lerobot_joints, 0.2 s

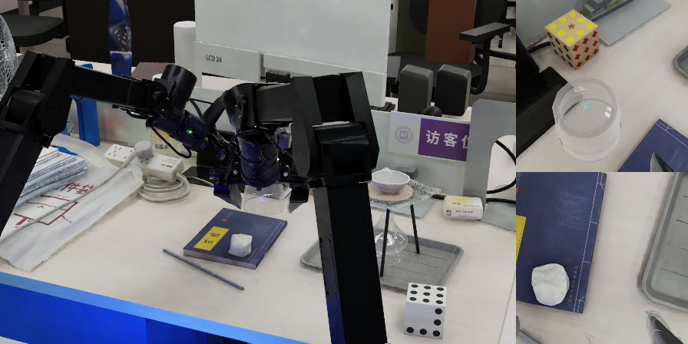R joints 42 114 97 -45 14 23, 402 -18 113, 47 11 -88, 23 -97 0, 81. L joints -12 130 109 -18 29 24, 581 107 112, 54 -60 -59, -74 -67 0, 86. Camera -749 -468 699, 85 34 -39, 37 -93 0
{"right_j1.pos": 41.8, "right_j2.pos": 114.4, "right_j3.pos": 97.5, "right_j4.pos": -45.3, "right_j5.pos": 14.0, "right_j6.pos": 23.3, "right_grip.pos": 92, "left_j1.pos": -11.8, "left_j2.pos": 130.2, "left_j3.pos": 108.8, "left_j4.pos": -18.2, "left_j5.pos": 29.0, "left_j6.pos": 23.7, "left_grip.pos": 98}

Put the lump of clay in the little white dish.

{"right_j1.pos": 44.3, "right_j2.pos": 115.8, "right_j3.pos": 96.5, "right_j4.pos": -43.0, "right_j5.pos": 15.7, "right_j6.pos": 25.3, "right_grip.pos": 93, "left_j1.pos": -11.8, "left_j2.pos": 130.2, "left_j3.pos": 108.8, "left_j4.pos": -18.2, "left_j5.pos": 29.0, "left_j6.pos": 23.7, "left_grip.pos": 100}
